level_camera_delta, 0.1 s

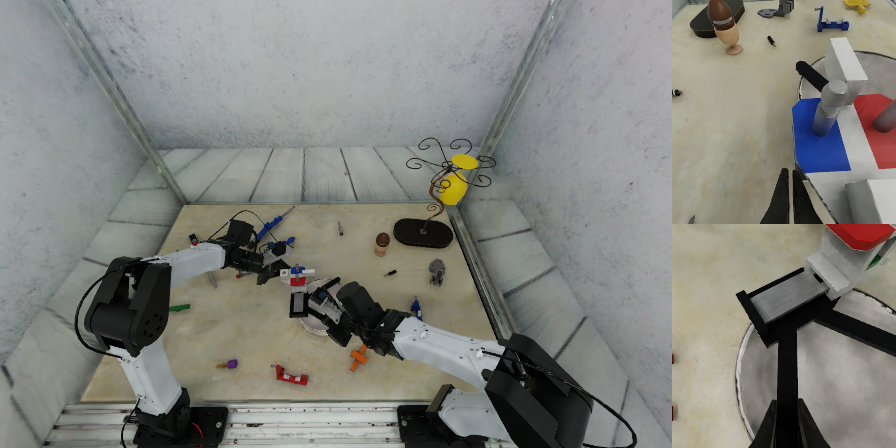R -23 711 278, -60 72 35, 50 0 87, 15. L -136 695 419, 86 51 4, 4 1 -100, 0. Camera 792, 0 75 66, 100 0 0

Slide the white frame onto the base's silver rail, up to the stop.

R500500500500500500485 L503500483500500500500
